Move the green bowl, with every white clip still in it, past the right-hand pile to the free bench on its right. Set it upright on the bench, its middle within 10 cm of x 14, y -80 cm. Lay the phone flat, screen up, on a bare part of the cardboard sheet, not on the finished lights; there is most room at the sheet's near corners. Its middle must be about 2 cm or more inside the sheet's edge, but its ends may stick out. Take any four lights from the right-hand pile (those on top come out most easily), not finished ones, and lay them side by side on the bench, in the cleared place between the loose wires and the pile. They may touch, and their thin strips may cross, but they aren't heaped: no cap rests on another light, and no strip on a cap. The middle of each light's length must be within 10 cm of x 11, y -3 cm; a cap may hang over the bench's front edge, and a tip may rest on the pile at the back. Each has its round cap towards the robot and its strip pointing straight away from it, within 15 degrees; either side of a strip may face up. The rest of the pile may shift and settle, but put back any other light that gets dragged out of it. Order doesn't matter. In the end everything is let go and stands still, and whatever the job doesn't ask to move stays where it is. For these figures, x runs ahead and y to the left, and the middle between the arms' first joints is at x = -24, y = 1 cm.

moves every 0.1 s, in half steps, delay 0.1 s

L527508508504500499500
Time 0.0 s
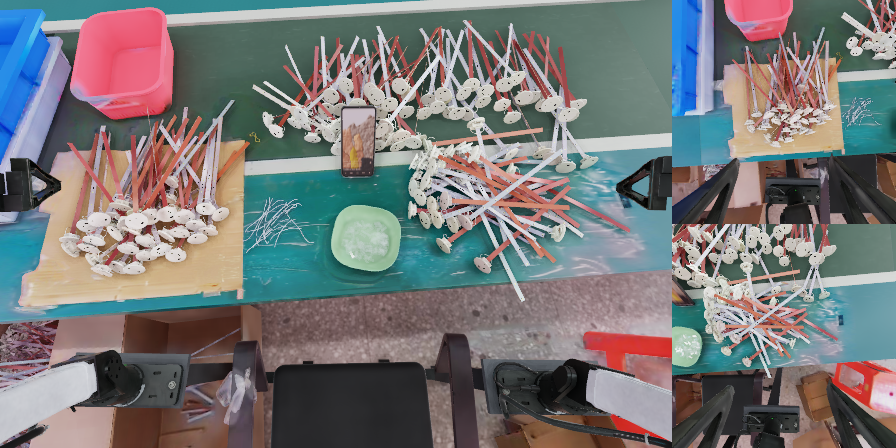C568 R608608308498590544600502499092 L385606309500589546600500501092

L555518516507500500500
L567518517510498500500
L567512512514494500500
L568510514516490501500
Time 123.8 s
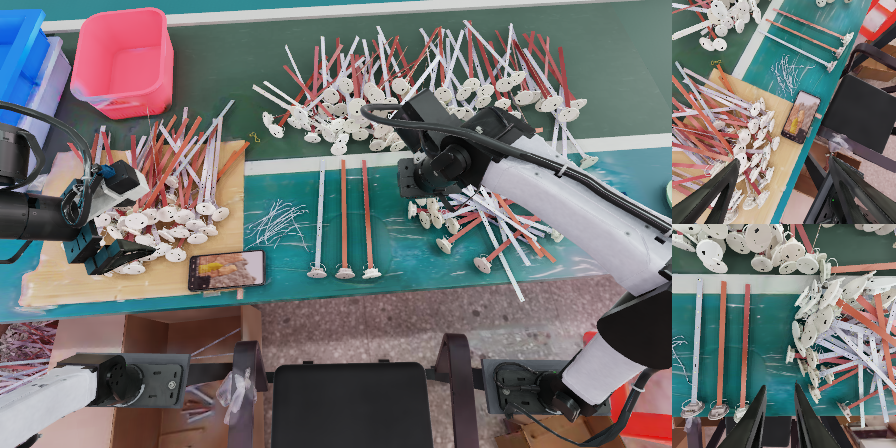C568 R534646330499595531600499504026 L418626301546585525549499413091

R535486568507554500500
R527486557507542500500
R523488547509532499500
R520488542508524497500
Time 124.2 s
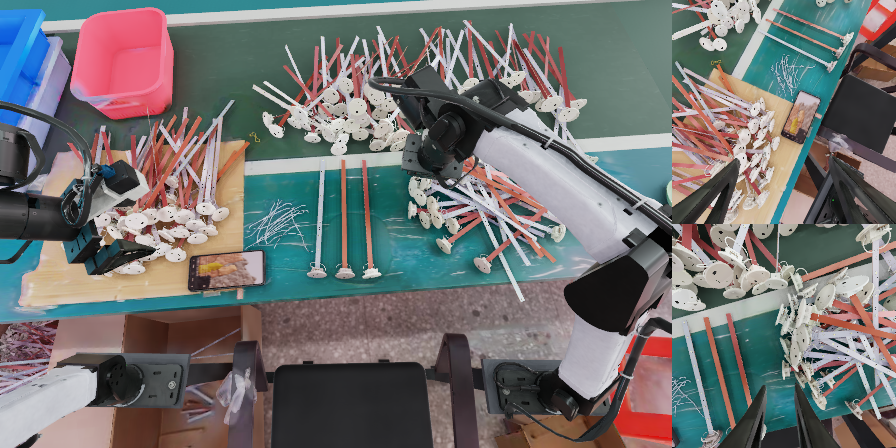C568 R538647339505595529598501479026 L418626301546585525549499413091

R522488539509520496500
R519492535509518496500
R519490531508514494500
R518488529508512494500
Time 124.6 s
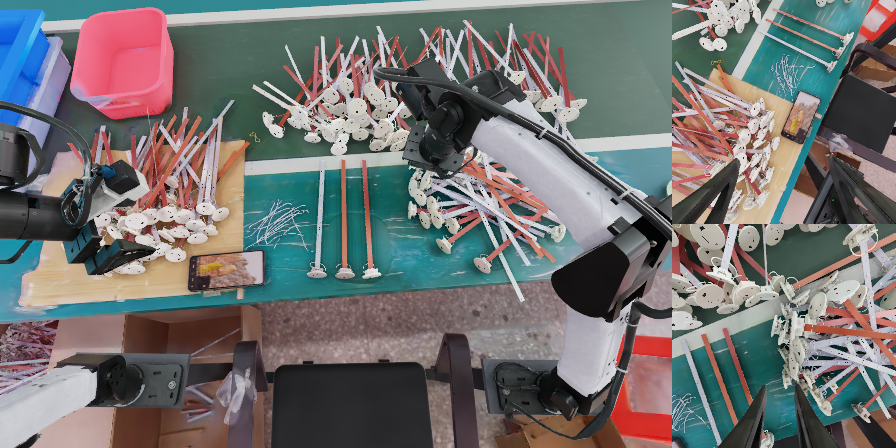C568 R540648343508595529595502470026 L418626301546585525549499413091

R517488527508512494500
R518490526507512495500
R517488525507510495500
R514488520508508494500
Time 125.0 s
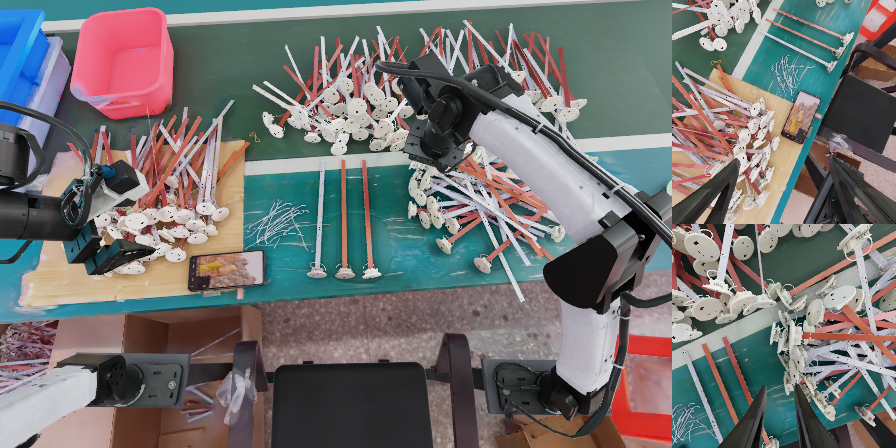C568 R541648346509595528594502465026 L418626301546585525549499413091

R510486515508506494500
R508486512507504493500
R508486512507502493500
R508486512507502493500
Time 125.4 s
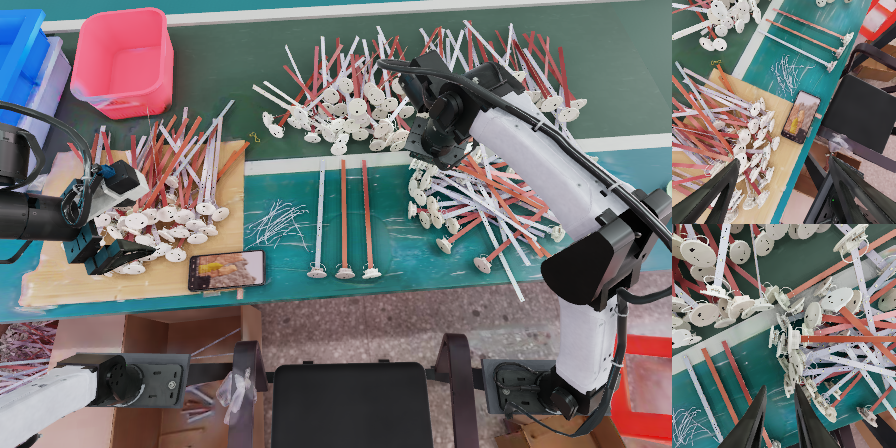C568 R542648347509595528593502463026 L418626301546585525549499413091

R508486512507502493500
R508484512507502493500
R507486510508502494500
R507486510508502494500
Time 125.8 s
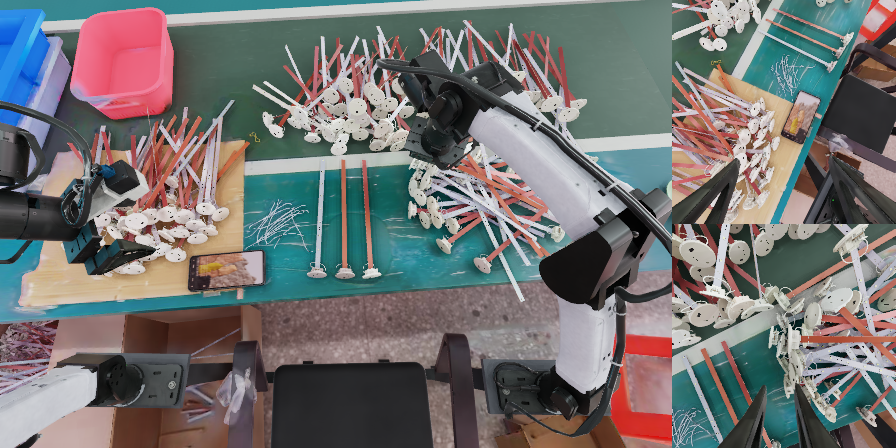C568 R542648347509595528593502463026 L418626301546585525549499413091

R510486508505502494500
R508486509505502494500
R508486509505502494500
R507486510508502494500
R507486510508502494500
R510488508505502494500
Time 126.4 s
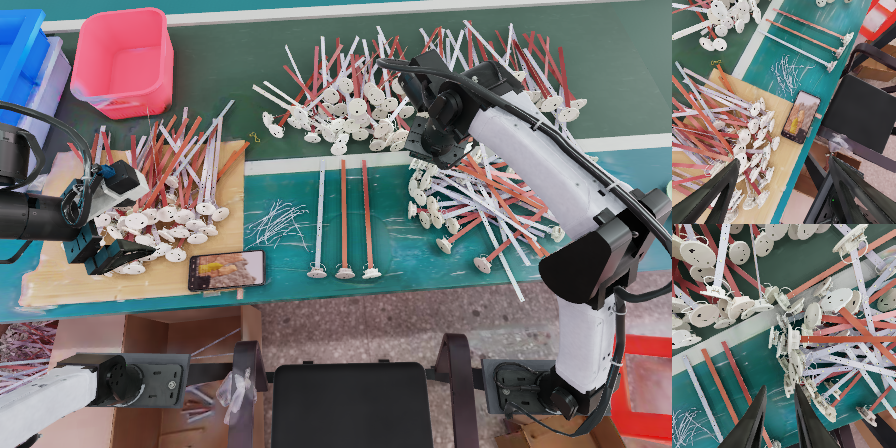C568 R542648347509595528593502463026 L418626301546585525549499413091

R510488508505502494500
R508488509505502494500
R508488509505502494500
R508486509507502493500
R507486510508502494500
R508486509508502494500
R510486508505502494500
R510486508505500494500
R508486509505500494500
R508486509507502493500
R515500521507502495500
R519512531508502497500
R524522535507502495500
R521522520503500493500
R517522515500498493500
R513518515501498494500
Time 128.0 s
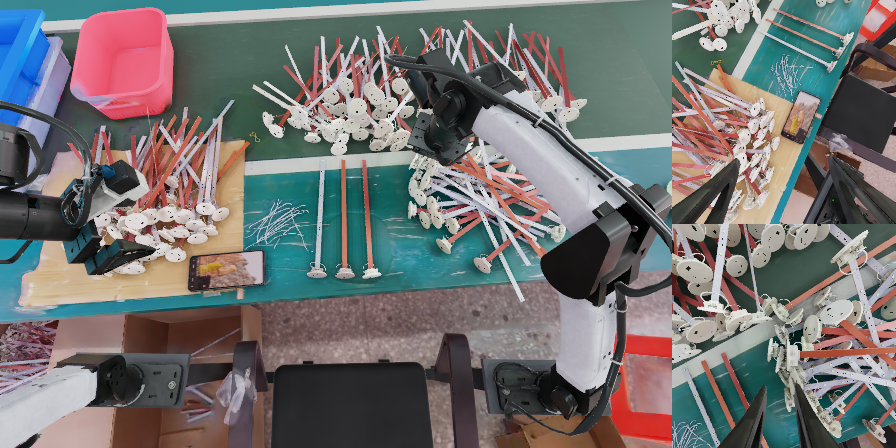C568 R544651352509595531592504461026 L418626301546585525549499413091

R514520517
R515520514
R512520511
R511518512
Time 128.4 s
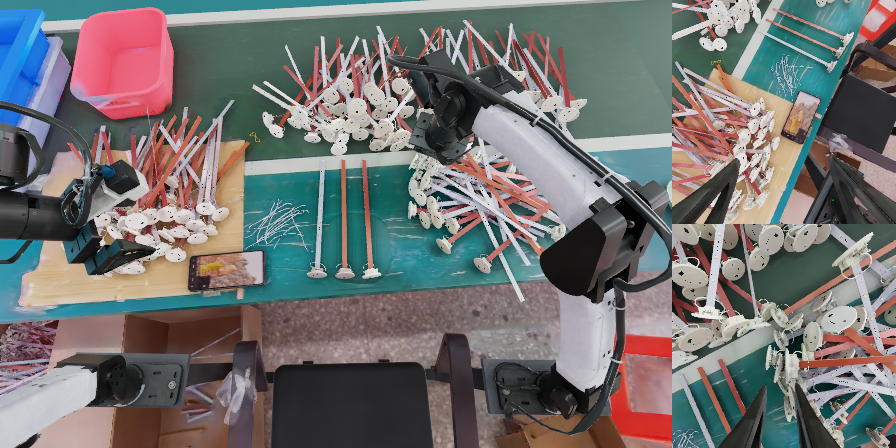C568 R545653354509595531592504460026 L418626301546585525549499413091

R511518512
R511516512
R508510509
R506506505
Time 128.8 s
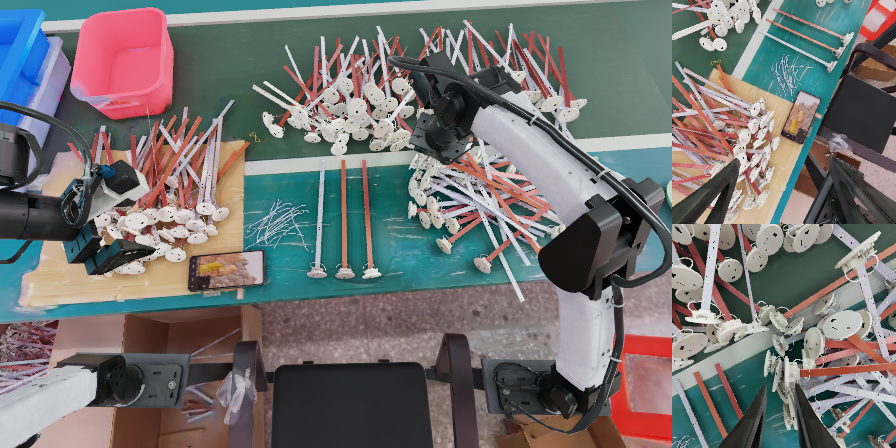C568 R546655355509595531592504461026 L418626301546585525549499413091

R505504504
R505500504
R505502504
R505502504
R505500504
R505500504
R505502504
R505500504
R505500504
R505500504
R505500504
R505500504
R505500504
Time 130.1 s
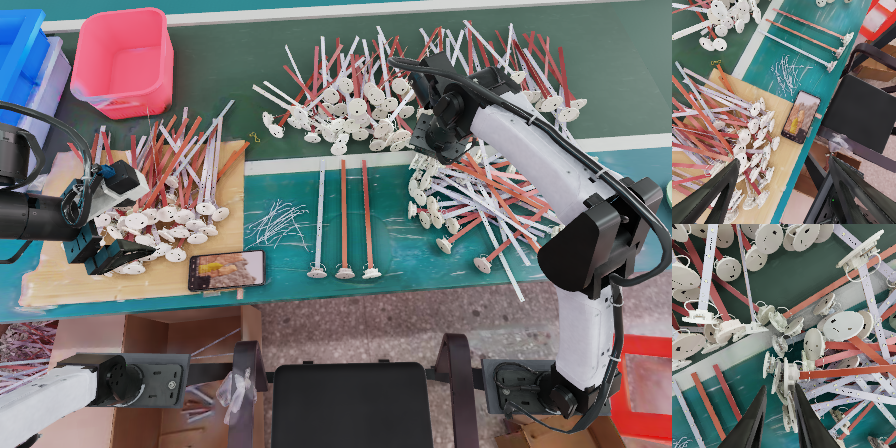C568 R546656355509595530592504461026 L418626301546585525549499413091

R505500504
R505500504
R504498502
hold
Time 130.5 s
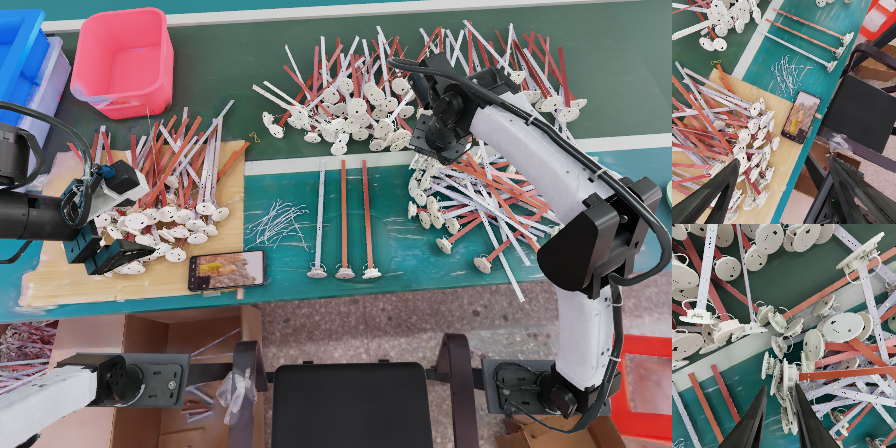C568 R547656355510595530592502462026 L418626301546585525549499413091

hold
hold
R501498502503502501474
R501498502503502501474
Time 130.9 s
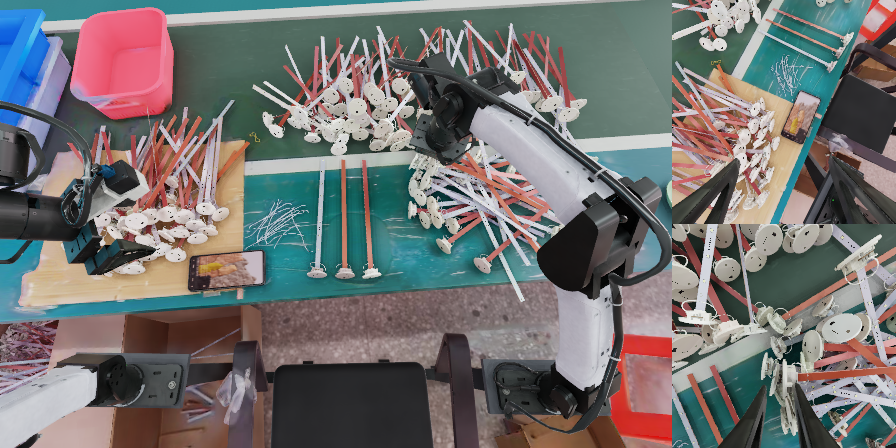C568 R547656356510595531592502462017 L418626301546585525549499413091

R502500499500502500493
hold
hold
hold
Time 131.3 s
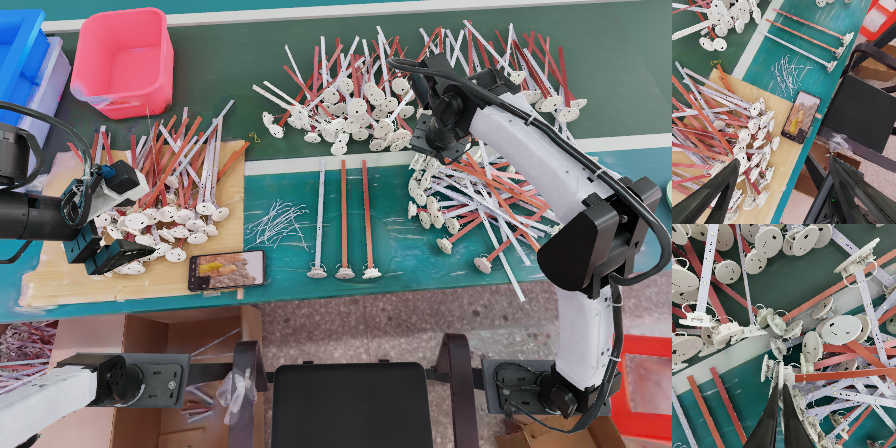C568 R547656356511594531592502462003 L418626301546585525549499413091

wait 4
R489472502503500508498
R478448508506500515498
R466420514512500521498
R460410520515502526498
R466424511518502509498
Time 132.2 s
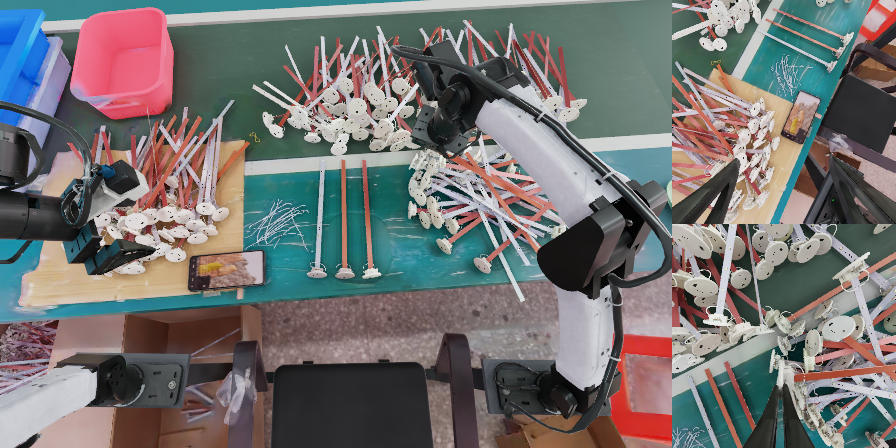C568 R545649357506594534592508461003 L418626301546585525549499413091

R470444502519502492498
R478462493521504474498
R477464491526504463498
R483466490528504456498
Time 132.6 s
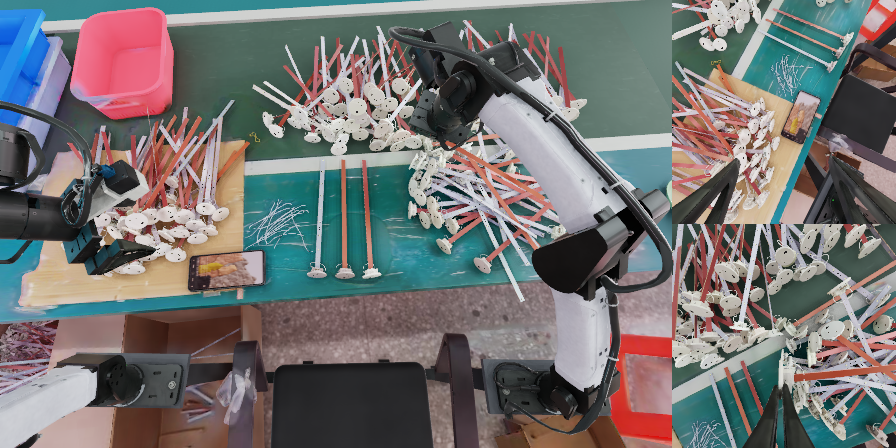C568 R542640357510591541592507461003 L418626301546585525549499413091

R493464493530508452498
R499462496531508450498
R499460498534508450498
R496458498535508452498
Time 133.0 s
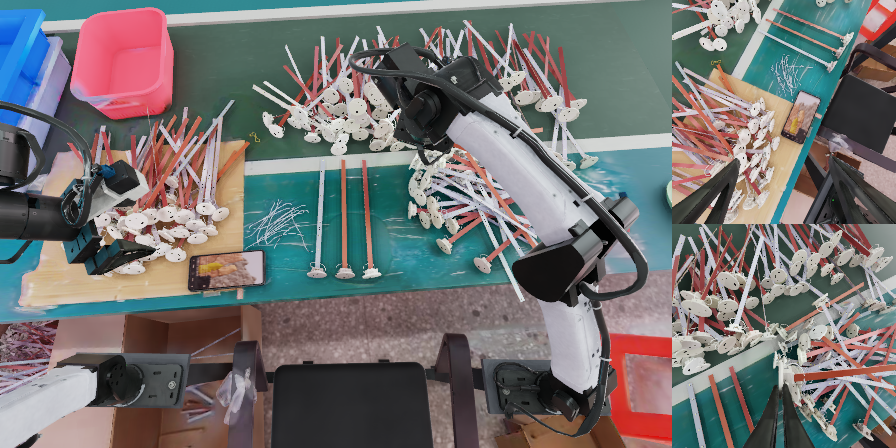C568 R541638354531581550591489460003 L418626301546585525549499413091

R497456495534508455498
R497462502529506468498
R497468507522504482498
R500474507516504491498
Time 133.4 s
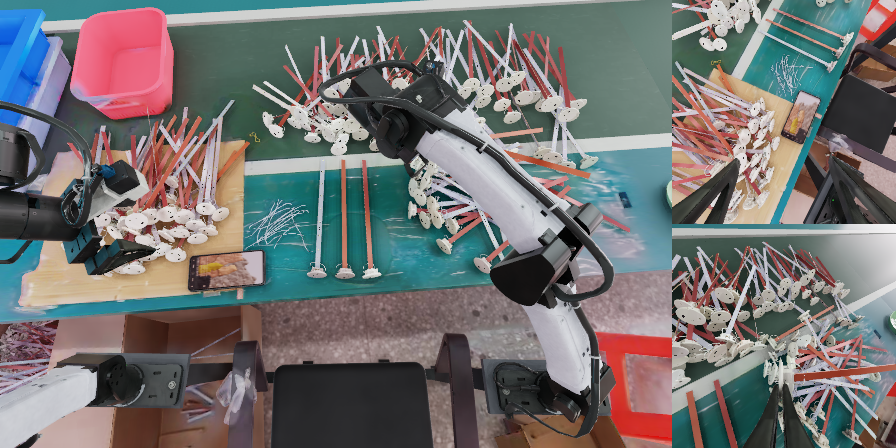C568 R540635353548567557586476456003 L418626301546585525549499413091

R497478502511502495498
R494484502509500496498
R491488501508500497498
R493490500506498498498
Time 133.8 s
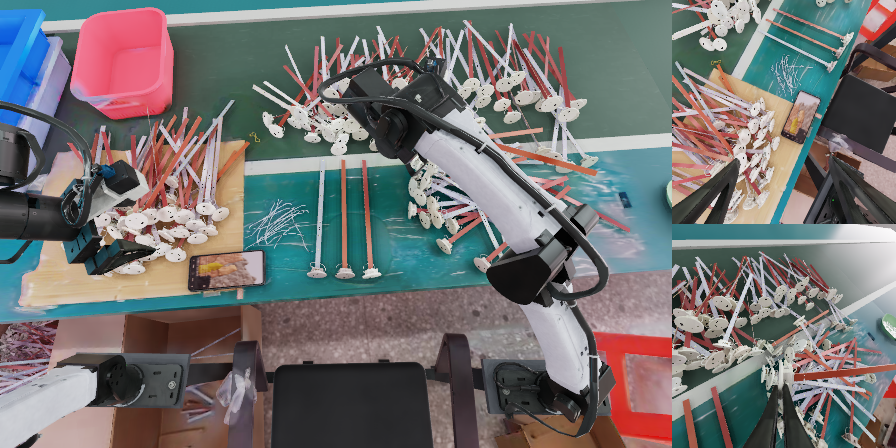C568 R541633353550564558585475454003 L418626301546585525549499413091

R491490501506498498498
R493490497
R493486497
R493486497
